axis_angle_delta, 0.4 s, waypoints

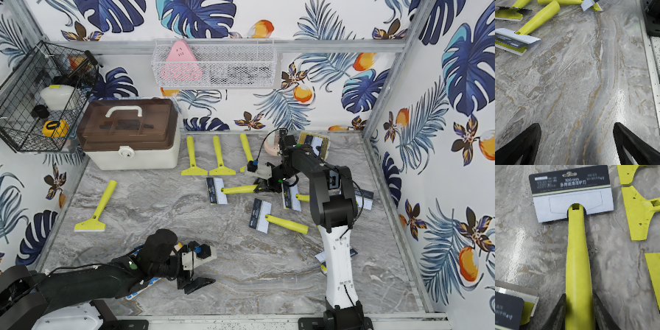R 456 -104 24, -1 70 -71, 100 1 0, 27. L 160 44 51, 17 -79 -59, -98 -21 1, 77. Camera -128 -61 883, 62 -1 -78, -1 -100 0

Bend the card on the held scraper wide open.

right position: -0.2 0.1 -0.1; rotation: 0.73 0.69 0.01 0.7; gripper: 0.0
left position: 0.0 0.0 0.0; rotation: -0.36 0.65 -0.67 0.1; gripper: 7.8
